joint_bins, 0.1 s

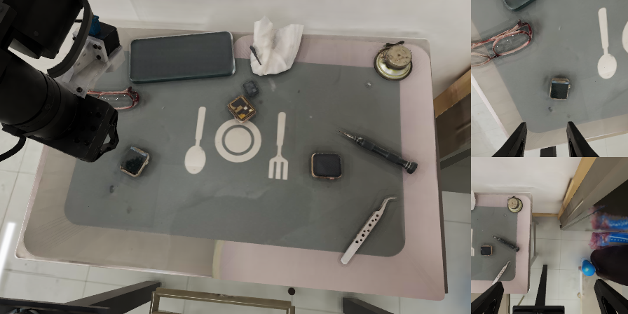R joints -12 78 98 -85 -6 -12, 276 -353 310, 45 2 -89, 2 -100 -1, 95. L joints -19 87 63 -61 0 -1, 263 223 106, 9 -2 -100, -31 -95 -1, 44. Camera 130 15 506, 28 6 -96, 8 -100 -4

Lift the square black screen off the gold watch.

128 128 128 128 128 128 255 127 132 126 132 128 128 116
